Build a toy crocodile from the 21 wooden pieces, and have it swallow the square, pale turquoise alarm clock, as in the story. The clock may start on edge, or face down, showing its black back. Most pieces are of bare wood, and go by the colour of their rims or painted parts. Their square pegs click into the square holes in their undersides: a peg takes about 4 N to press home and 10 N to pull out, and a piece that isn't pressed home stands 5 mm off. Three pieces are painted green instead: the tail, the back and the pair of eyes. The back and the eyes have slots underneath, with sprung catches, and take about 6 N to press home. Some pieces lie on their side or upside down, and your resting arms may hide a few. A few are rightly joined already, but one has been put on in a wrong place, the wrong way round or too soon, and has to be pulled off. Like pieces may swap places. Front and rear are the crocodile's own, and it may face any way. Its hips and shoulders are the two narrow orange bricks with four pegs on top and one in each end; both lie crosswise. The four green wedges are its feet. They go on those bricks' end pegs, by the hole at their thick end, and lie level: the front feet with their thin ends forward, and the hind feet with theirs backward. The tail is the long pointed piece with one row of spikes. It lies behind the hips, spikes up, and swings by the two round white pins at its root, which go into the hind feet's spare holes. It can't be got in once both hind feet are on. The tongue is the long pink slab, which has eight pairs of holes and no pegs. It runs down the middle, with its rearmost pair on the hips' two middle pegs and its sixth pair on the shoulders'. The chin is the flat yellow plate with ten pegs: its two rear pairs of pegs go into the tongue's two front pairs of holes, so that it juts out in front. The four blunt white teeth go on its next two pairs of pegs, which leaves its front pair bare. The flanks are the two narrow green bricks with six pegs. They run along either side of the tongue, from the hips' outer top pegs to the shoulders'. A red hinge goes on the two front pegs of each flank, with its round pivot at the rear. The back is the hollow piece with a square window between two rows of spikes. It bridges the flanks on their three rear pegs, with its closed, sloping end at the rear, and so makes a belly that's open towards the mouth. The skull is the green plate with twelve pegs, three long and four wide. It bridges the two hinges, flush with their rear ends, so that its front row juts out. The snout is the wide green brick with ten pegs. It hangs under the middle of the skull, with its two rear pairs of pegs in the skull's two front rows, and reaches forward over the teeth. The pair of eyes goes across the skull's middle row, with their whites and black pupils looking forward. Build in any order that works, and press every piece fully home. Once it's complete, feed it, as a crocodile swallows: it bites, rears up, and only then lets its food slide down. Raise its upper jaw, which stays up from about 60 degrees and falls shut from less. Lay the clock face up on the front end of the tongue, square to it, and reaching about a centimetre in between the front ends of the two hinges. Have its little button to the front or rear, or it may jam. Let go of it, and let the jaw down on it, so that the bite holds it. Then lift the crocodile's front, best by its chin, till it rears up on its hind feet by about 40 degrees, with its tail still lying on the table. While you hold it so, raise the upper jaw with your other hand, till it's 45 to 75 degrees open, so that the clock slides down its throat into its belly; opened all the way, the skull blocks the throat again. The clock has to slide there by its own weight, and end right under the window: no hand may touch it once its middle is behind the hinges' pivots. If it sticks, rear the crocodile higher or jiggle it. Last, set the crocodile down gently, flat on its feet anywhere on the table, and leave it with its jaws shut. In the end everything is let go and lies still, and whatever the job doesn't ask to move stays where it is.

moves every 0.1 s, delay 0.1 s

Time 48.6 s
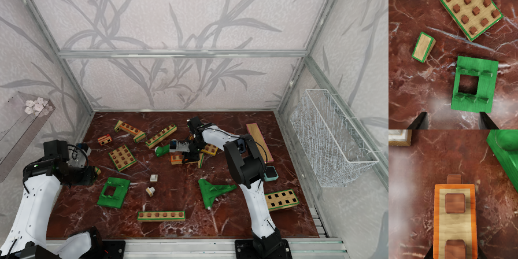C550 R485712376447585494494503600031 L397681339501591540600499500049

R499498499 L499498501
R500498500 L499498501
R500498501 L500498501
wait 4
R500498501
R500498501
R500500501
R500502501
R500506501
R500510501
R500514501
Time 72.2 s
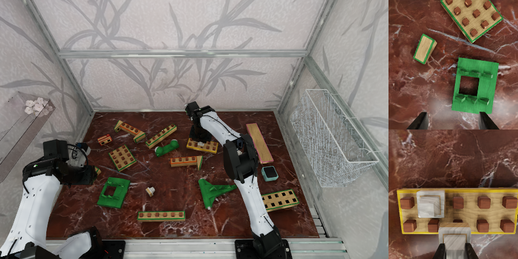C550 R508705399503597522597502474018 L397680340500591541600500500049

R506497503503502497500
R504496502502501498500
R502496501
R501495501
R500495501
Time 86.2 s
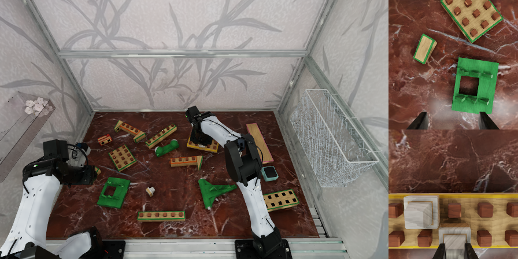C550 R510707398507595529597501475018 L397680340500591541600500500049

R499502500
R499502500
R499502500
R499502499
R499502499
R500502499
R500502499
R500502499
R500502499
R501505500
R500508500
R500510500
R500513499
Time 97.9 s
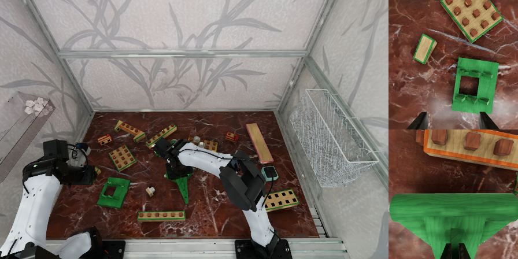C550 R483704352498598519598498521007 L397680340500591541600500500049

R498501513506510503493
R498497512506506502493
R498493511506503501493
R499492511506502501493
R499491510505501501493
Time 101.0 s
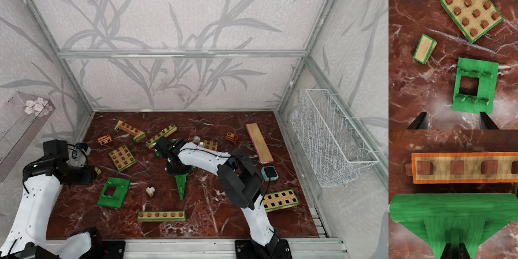C550 R483705359497597525600501507007 L397680340500591541600500500049

R502513502493499500493
R502514502493499500493
R503518503493499499493
R505521503492500498493
R504522502492499498493
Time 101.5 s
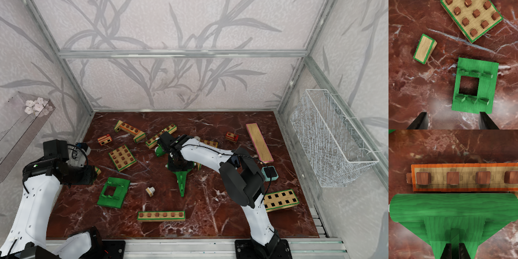C550 R484704361495597524600503507007 L397680340500591541600500500049

R503521500493499498493
R502520498494499498493
R500519497495500499493
R500519497495500499493
R500519497495500499493
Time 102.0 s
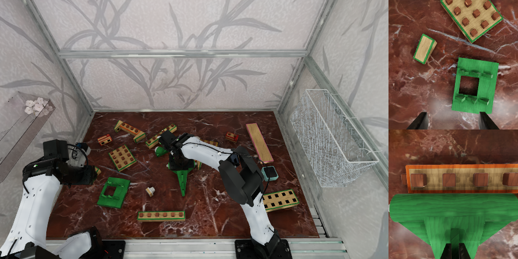C550 R485704362495598522600503508007 L397680340500591541600500500049

R500519497495500499493
R500517498496500499493
R500511499
R500504500
hold
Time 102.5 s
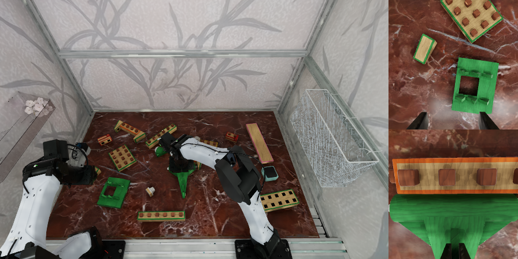C550 R485709361497598517600502508007 L397680340500591541600500500049

hold
R500500501
R501499503
R501499503
R501499503
R500500502
R500500502
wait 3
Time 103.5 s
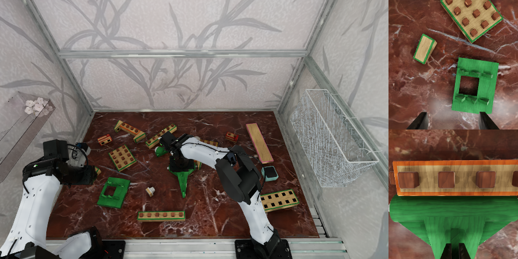C550 R485709362496598517600503508007 L397680340500591541600500500049

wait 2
R502500499
R504500499501500499493
R506501499501500498493
R507501499
R509501499501501497493
R511501499501501497493
R513501499501501496493
R514502499501501496493
R516502499501501495493
R518502498501502495493
R517502498501502495493
R517501498501502496493
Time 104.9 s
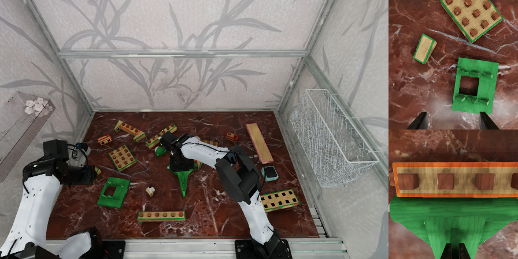C550 R485709363496598518600502508007 L397680340500591541600500500049

R516501498500502496493
R516501497500502496493
R516501497500502496493
R515501497500502496493
R514501498500502496493
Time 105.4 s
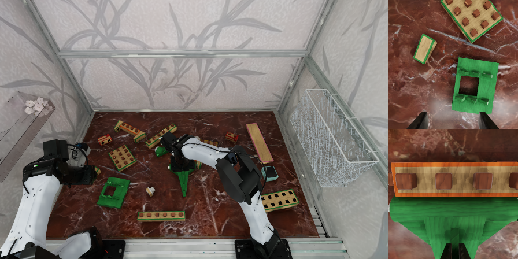C550 R486709363496598520600502508007 L397680340500591541600500500049

R510500497499501497493
R507500496
R506500496
R505500496
R505500497
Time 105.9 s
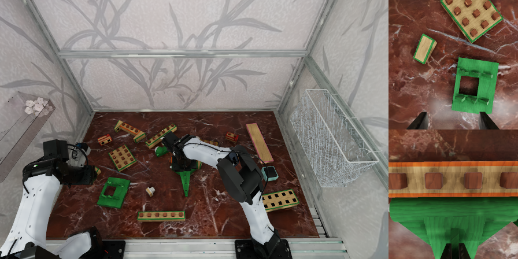C550 R488709363498598520600501507007 L397680340500591541600500500049

R504500497
R504500497
R503500497
R503500497
R502500498
R502500498
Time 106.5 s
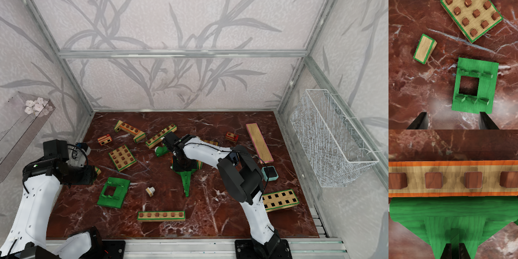C550 R489709363499598520600500507007 L397680340500591541600500500049

hold
hold
hold
hold
hold
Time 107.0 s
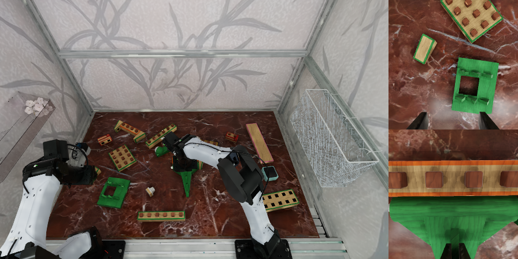C550 R489709363499598519600499507007 L397680340500591541600500500049

hold
R500500499500500500537
R499500499500500500537
R497499501501500501527
R489496508503500505500
R487496509504500506500
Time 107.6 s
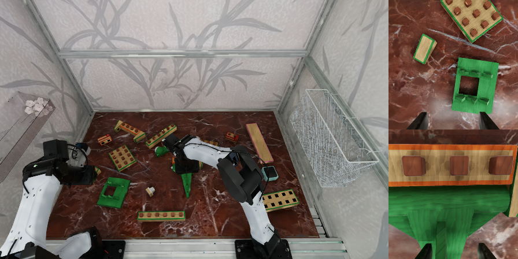C550 R492710360504599516600494507043 L397680340500591541600500500049

R487496508503500505500
R489496507503500505500
R491497505502500504500
R493498503501500503500
R495498501
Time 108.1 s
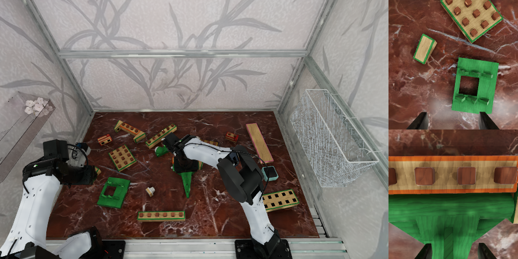C550 R491710362502598519600497507044 L397680340500591541600500500049

R497498500
R498500499
hold
hold
hold
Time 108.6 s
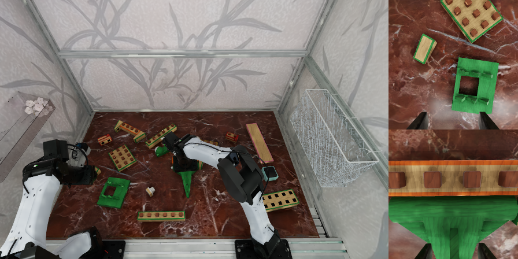C550 R489709362500598519600499507044 L397680340500591541600500500049

R502498498 L496504504499501501500
R503496497499500499500 L492507508498503503500
R503488496 L484517518492509505500
R502480495 L476525527487515508500
R509469493 L469530534481522510500
R518460490501500501500 L465530537479528511500
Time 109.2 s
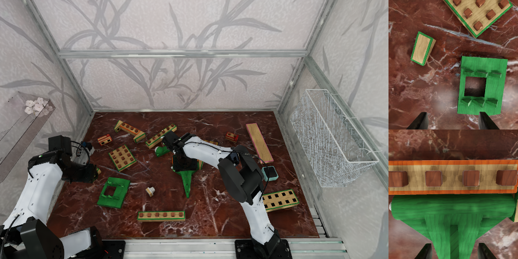C550 R489707362500598518600499506044 L394688344502596529600500491049

R540461486502501503500 L465527538481531509500
R559468482503501504500 L466527534481532507500
R576480479502502503500 L473527524484527504500
R577487481503500502500 L479526516486522502500
R572488482505498502500 L488520503491514501500
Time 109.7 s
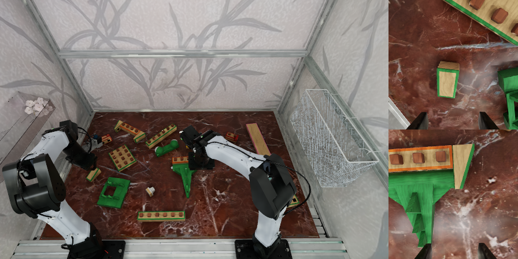C550 R509693356496598521600504501044 L382700361500600507591503458049

R570489481506497502500 L493515497494508500500
R569488481507497501500 L496508494496504500500
R569488480508496500500 L497506494496502500500
R569489480508495498500 L498507493496501500500
R569491478507495496500 L498507493496501500500
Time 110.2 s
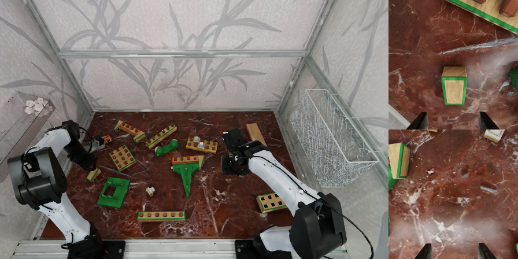C550 R539685348494595532600508495044 L380704363500600503587502450049

R564493479505494495500 L498507493496501499500
R559495479504493494500 L499507493496501499500
R548499482502491494500 L499506494496500499500
R540501484501491494500 L500504495
R524503488499490496500 L500502496
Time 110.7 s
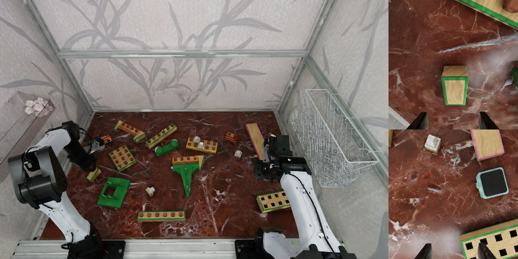C550 R567679342501591542599503490044 L379705362500600501586501450049

R513505490499490497500 L500500497
R503506494498491499500 L501500497
R499506496499493500500 L501500498
R497507497499495500500
R497506497499496500500
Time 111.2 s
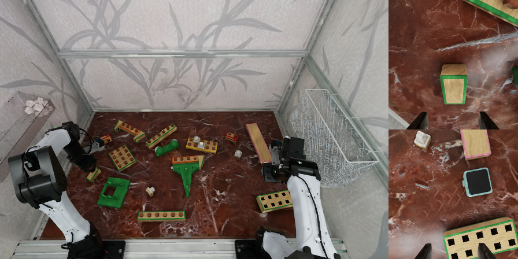C550 R572678340502590543600500496044 L379705362500600500586500450049

R498506497499497501500
R498507497498497501500
R498506497
R499504498
R499502499
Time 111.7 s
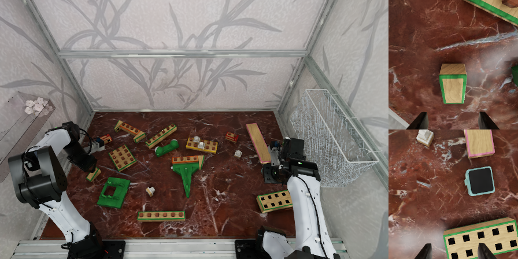C550 R572679339500591542600500499044 L379705361500600499586500450050

hold
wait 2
L500504500
L499508499
L499517499
L498523499501499499500
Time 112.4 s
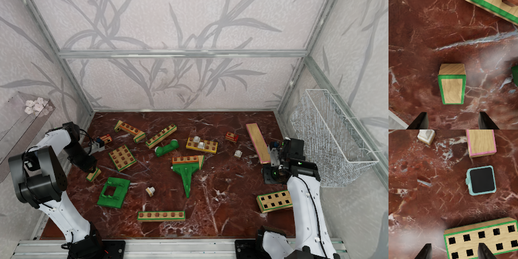C550 R572680339500591542600500499044 L380706361500600499586499450050

L497518501
L496516503
L497513506504500501500
L499515506503500500500
L499512505
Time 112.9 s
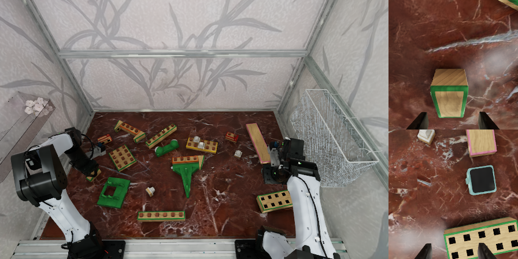C550 R572680339500591541600500499044 L379713359501600498587498451050

L499510505
L499508505503500500500
L499509504
L500509503
L500508503
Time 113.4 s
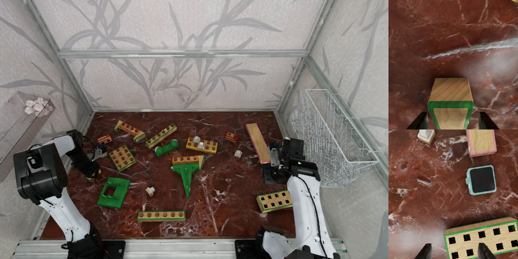C550 R572680339500591541600500499044 L379717360500600498587499451050

L500507503
L500505504
L500505503
L500503503
L500503502
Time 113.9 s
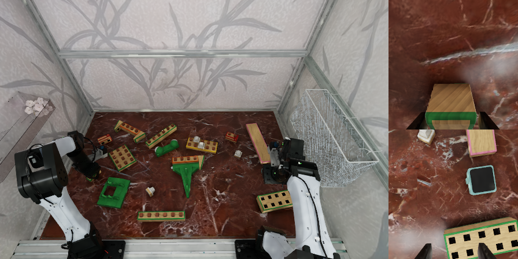C550 R572680339500591541600500499044 L379719360500600498587499451050

L500502502
L500502502
L500501502501500500460
L501500502501500500460
L501500501501500499469
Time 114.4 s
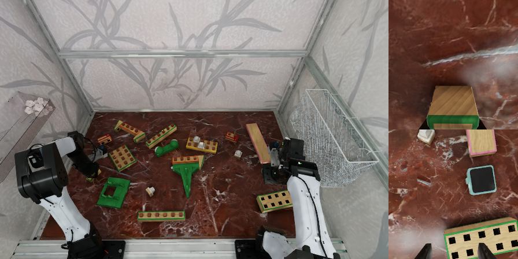C550 R572680339500591541600500499044 L379719360500600499587500451031

L501500500500500499471
L501500500500500499471
L501500500500500499471
R494499503503498500538 L502496499
R488497505505497500538 L502493497499500499490
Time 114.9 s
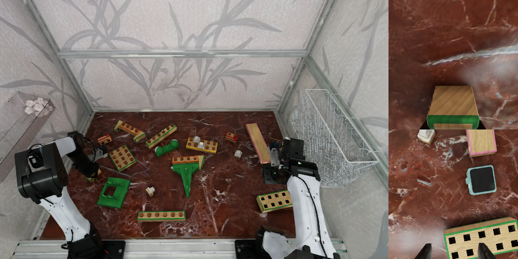C550 R572680339500591541600500499052 L379719360500600499587500451031

R469494510511491501520 L504482498
R454490513516486503500 L505472499
R441487516522480505500 L523463511502499497490
R436484518526477507500 L538456527507498497490
R434483519528474509500 L555453534510496496490
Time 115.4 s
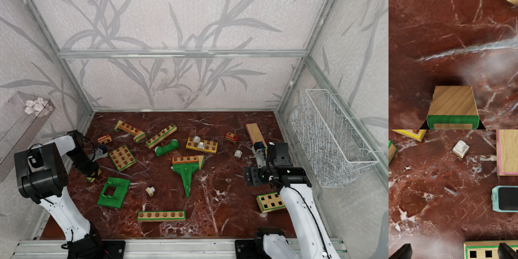C550 R556678341488585552598501520081 L381716360503600497587496451031

R435480519529472511500 L566454534511495495490
R437477519529471512500 L568455528511492493490
R437475518530470512500 L567456523510490491490
R437473517531468512500 L568456518509490489490
R437471515532467513500 L570455516509490488490
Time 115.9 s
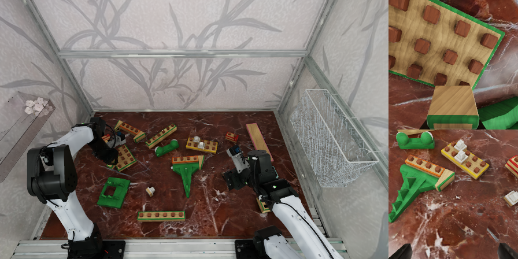C550 R532677345458566563584502554081 L407705371511599506587494451031

R437470514532466513500 L571454510508490486490
R436468512533465513500 L572454505507491485490
R434469510533465513500 L572453499505491484490
R433468508533466514500 L572453496504492484490
R434468506531469515500 L571453490502492483490
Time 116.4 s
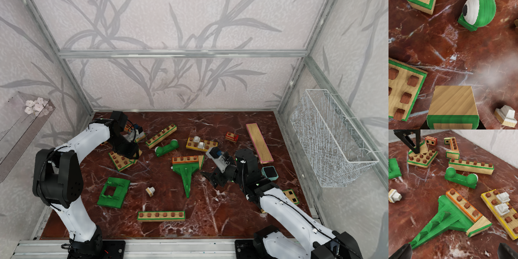C550 R509676349427543553556493582081 L435696371526596510588481456031

R435469506529471514500 L570452485501493483490
R444474506523478512500 L568452480500493484490
R451474508519484510500 L566452477499494486490
R465473508516490509500 L564452472499495487490
R476476508513494507500 L562452467498495487490
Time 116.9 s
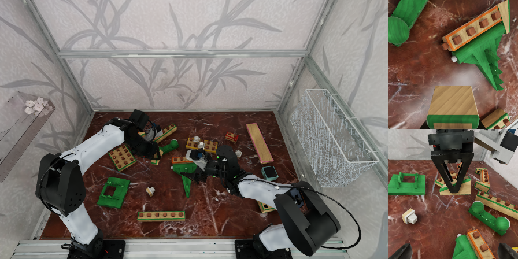C550 R488676351411528535531483593081 L461686363541591507585465460031

R487480506510497505500 L541460477500495490490
R492482503508498504500 L522467489501495493490
R494484502507498504500 L508474501503495495490
R495486502507499503500 L502477505504495497490
R495487502506499503500 L502479504505497497490
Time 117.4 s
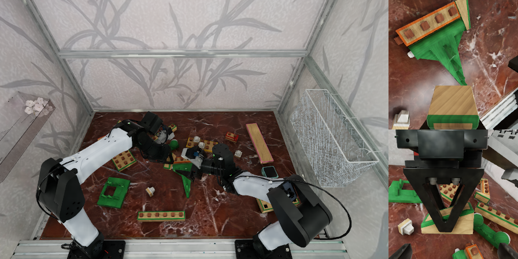C550 R484674353409524534529479593081 L474680355547588503582457463031

R495488501506499503500 L502479504505498497490
R496490502505499502500 L502480504505498497490
R498493502504499502500 L501485503504499498490
R499496501 L500493501
hold
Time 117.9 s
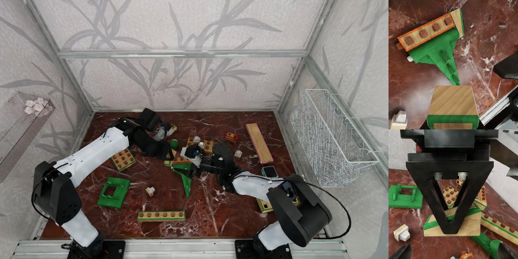C550 R483671353408519534529475592081 L475675356550586508582456463031

L500504500
L500504500
L500504500
L499503500
R501502500 L499503500
R501502500 L499503500
L500503500
L500503500
L500503500
R496502501 L500503500
R493502502 L500503500
R488501504 L500503500
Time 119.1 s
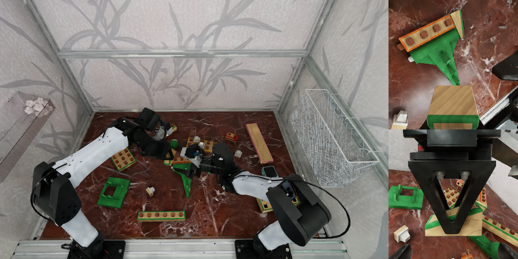C550 R482671353408519533528475593081 L475674356550586508582456463031

R485498505502500501500 L500503500
R485495507503501501500 L500503500
R491495507503502501500 L500503500
R492494507503502501500 L500503500
R492494507503502502500 L500502500
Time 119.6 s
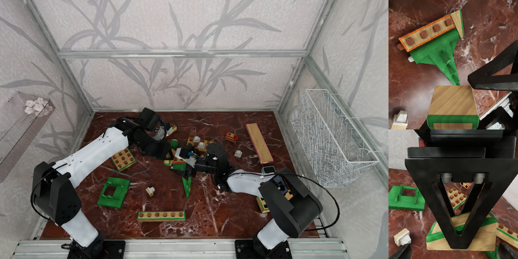C550 R478673353407520531526475593081 L475674356550586508582456463031

R491495507502502502500
R491496507
R493495507
R493494507502502501500
R495495506
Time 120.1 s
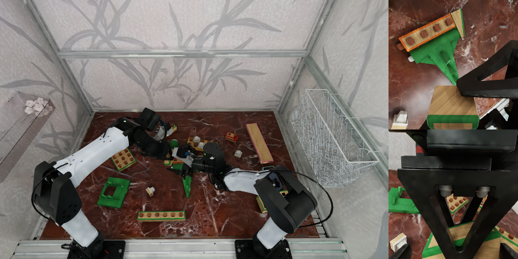C550 R475673354407519531525474593081 L475675356549587508582456464031

R497496505
R498497504
R499497504
R499497504
R499497504
R499497503
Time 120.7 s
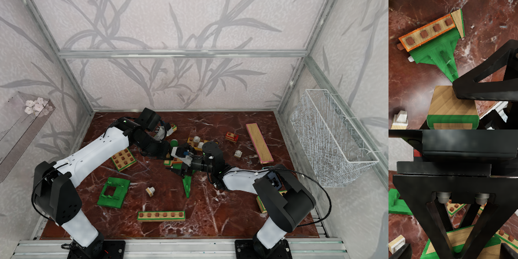C550 R474672355407518531525473593081 L475675356549587508582456464031

R499498502
hold
hold
hold
hold
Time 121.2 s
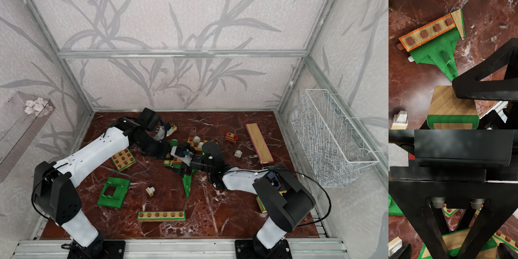C550 R474672355407518532527472592081 L475675356549587508582456464031

hold
R498501501499500500500
R496501502498500500500
R494502503497501500500
R493503502496501500500
R495504502496501500500
R497504502496501499500
R499504501497501499500
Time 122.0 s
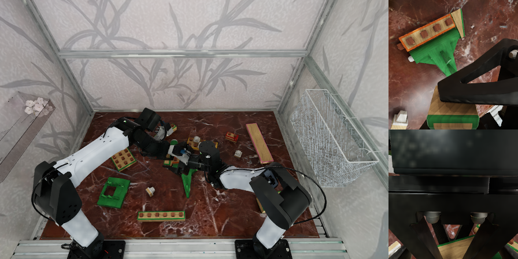C550 R471672356407518532527474593081 L475675356549587508582456464031

R500503500497501499500
R500504499497501499460
R500505499497501499460
R501504499497500499460
R501504500498501499460
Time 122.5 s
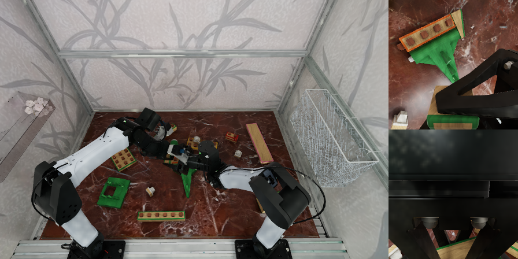C550 R471672357407518533528475593062 L475675356549587508582456464031

R501504500498501499460
R501504500498501499460
R501504500
R501504501
R502504501
R502503501
R501503501
R501503501
R501503501
R501503501
R501503500
R501502500
R501502500
R501502500
R501502500
R501502500
R501502500
R500502500
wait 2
L500499501501500500517
L500499501501500500517
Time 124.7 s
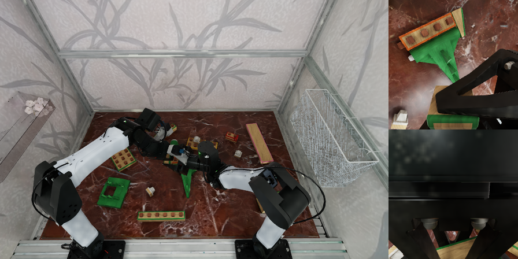C550 R470672356407519533528476593062 L474675356549587507582456464031

L500499501501500500515
R498492498504497503490
R497487497506496504490
R496486497506496505490
R496487497506496504490 L498495500
